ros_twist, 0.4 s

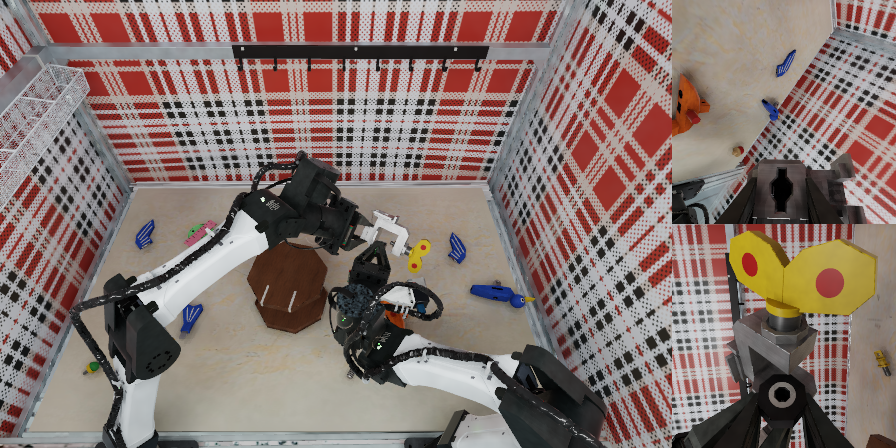R 315 -151 260, 95 -31 0, 2 6 -100, 29. L 360 -128 266, 29 -72 -63, 59 -38 72, 30. Camera -124 -61 876, 64 -1 -77, -1 -100 1

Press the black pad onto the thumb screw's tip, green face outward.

right_twist: {linear: {x: 0.018, y: -0.009, z: 0.000}, angular: {x: 0.02, y: 0.02, z: 0.00}}
right_gripper: {position: 0.000}
left_twist: {linear: {x: 0.001, y: -0.002, z: -0.001}, angular: {x: 0.00, y: 0.00, z: 0.00}}
left_gripper: {position: 0.000}
